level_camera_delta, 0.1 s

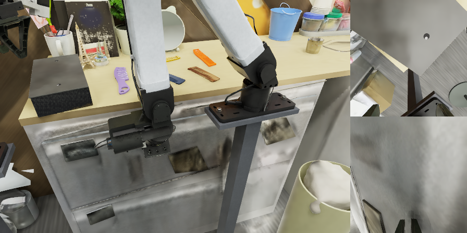R -71 421 502, -20 72 66, -20 -69 69, 8. L -334 149 464, 3 100 7, 88 0 -48, 58. Camera 302, 0 56 83, 100 1 0

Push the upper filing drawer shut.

R498489525504500499501 L500500500500500500501
